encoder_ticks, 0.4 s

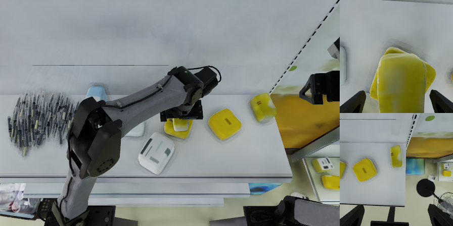R joints -13 78 98 -85 -6 -12, 275 -350 297, 43 3 -90, 2 -100 -2, 92. L joints -48 125 110 -68 -12 -53, 327 -1 84, 22 7 -97, 9 -99 -5, 92. Camera -17 31 715, 49 0 -87, 0 -100 0
1901,2931,3167,1077,1975,1910,92,1496,3469,3295,1272,1917,1448,92

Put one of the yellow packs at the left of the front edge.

1901,2931,3167,1077,1975,1910,92,1497,3449,3276,1291,1916,1449,31
